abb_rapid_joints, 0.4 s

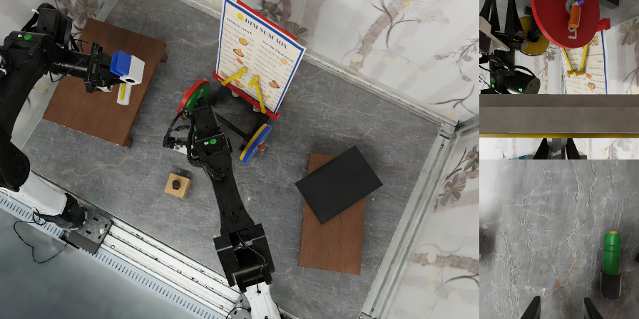R joints 45 132 107 -50 -10 -63, 333 73 43, 4 30 -95, 94 31 14, 36. L joints 19 104 87 -65 72 -100, 383 277 244, 34 -88 -33, 93 37 -2, 14. Camera 203 -118 1022, 16 9 -98, 46 -89 -1
T_ROB_R: MoveAbsJ [45.0,131.6,107.3,-49.7,-9.9,-63.0], vmax, fine, tool0;
T_ROB_R: g_MoveTo 36.2;
T_ROB_L: MoveAbsJ [19.4,104.4,87.4,-64.8,71.9,-99.8], vmax, fine, tool0;
T_ROB_L: g_MoveTo 14.1;

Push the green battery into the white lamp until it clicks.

T_ROB_R: MoveAbsJ [47.0,133.5,111.2,-47.2,1.2,-62.7], vmax, fine, tool0;
T_ROB_R: g_MoveTo 36.8;
T_ROB_L: g_MoveTo 0.0;
